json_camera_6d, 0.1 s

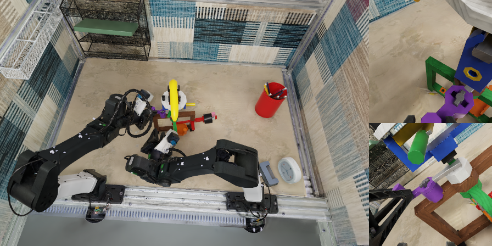R -99 40 878, 3 -79 62, 76 42 50, 31. L -132 -50 918, 65 -28 70, 67 65 -36, 25. Camera 946, 2 -49 -87
{"right": {"position": [-0.099, 0.040, 0.878], "rotation": [0.650, -0.455, -0.608, 0.759, 0.420, 0.498], "gripper": 0.031}, "left": {"position": [-0.132, -0.050, 0.918], "rotation": [0.355, -0.707, -0.612, 0.669, 0.649, -0.362], "gripper": 0.025}}

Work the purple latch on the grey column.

{"right": {"position": [-0.099, 0.040, 0.879], "rotation": [0.649, -0.456, -0.609, 0.760, 0.419, 0.496], "gripper": 0.030}, "left": {"position": [-0.130, -0.057, 0.910], "rotation": [0.248, -0.639, -0.728, 0.649, 0.668, -0.365], "gripper": 0.025}}
